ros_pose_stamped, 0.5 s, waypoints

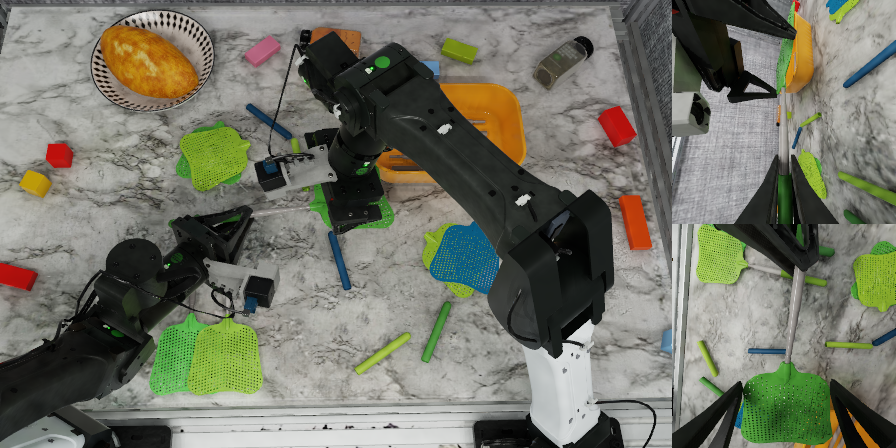R 316 -12 138, -14 26 -95, 96 26 -7, 89. L 293 104 131, 74 -63 -25, -33 -1 -94, 12. Camera 6 -4 850, 36 -2 -93, -2 -100 2
right_pose: {position: {x: 0.3159, y: -0.0123, z: 0.1382}, orientation: {x: -0.607, y: -0.780, z: -0.063, w: 0.136}}
right_gripper: {position: 0.0885}
left_pose: {position: {x: 0.2929, y: 0.1035, z: 0.1313}, orientation: {x: -0.409, y: 0.676, z: -0.581, w: 0.195}}
left_gripper: {position: 0.0116}

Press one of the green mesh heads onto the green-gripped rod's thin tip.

right_pose: {position: {x: 0.3112, y: 0.0315, z: 0.1490}, orientation: {x: -0.596, y: -0.781, z: -0.101, w: 0.157}}
right_gripper: {position: 0.0484}
left_pose: {position: {x: 0.2988, y: 0.0763, z: 0.1445}, orientation: {x: -0.407, y: 0.661, z: -0.601, w: 0.190}}
left_gripper: {position: 0.0000}
